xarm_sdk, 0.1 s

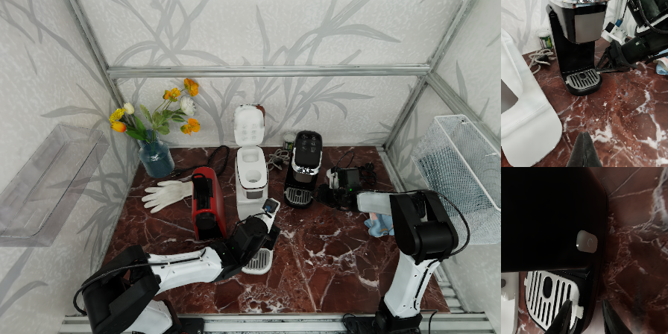R 449 -189 31, 54 43 -72, -5 -84 -54, 27. L 283 -2 150, 76 -52 -39, -57 -82 -1, 0. Camera -108 63 861, 65 1 -76, 0 -100 -1
right.set_servo_cartesian([449.2, -188.6, 31.2, -142.9, -25.9, -21.4])
right.set_gripper_position(241)
left.set_servo_cartesian([283.1, -2.3, 149.6, -178.2, -67.0, -36.1])
left.set_gripper_position(0)

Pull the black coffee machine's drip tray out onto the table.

right.set_servo_cartesian([448.6, -188.6, 19.7, -142.5, -26.8, -20.5])
right.set_gripper_position(249)
left.set_servo_cartesian([283.2, -2.2, 149.7, -178.2, -67.0, -36.0])
